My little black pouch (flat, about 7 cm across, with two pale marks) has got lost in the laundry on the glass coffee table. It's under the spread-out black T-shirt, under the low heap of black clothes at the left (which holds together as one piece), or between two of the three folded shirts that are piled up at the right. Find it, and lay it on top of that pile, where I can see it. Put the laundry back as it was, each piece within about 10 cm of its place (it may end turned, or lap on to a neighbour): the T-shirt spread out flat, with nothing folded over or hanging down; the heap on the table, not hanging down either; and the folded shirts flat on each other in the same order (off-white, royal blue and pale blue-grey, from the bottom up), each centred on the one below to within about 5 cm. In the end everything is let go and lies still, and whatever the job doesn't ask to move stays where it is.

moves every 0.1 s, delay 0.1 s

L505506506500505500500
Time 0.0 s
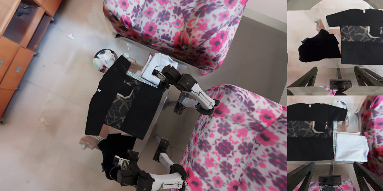C585 R527717295458589520543500590092 L470715167455587519539500592092

L510513512499509500500
L519522522499517501493
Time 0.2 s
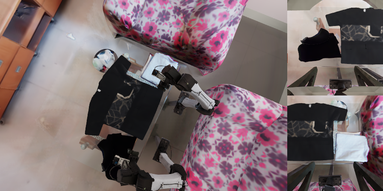C585 R527717295458589520543500590092 L471717167457588519539499592092

L526525531500525502493
L533529537500531502490
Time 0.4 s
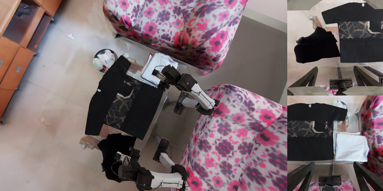C585 R527717295458589520543500590092 L473722170460589521546500589088

L535533542500535502494
L537536544500537502491
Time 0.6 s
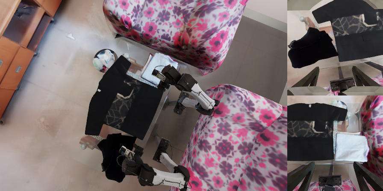C585 R527717295458589520543500590092 L479728176464589526559501581082

L537537544500537501494
L538537543501536501491
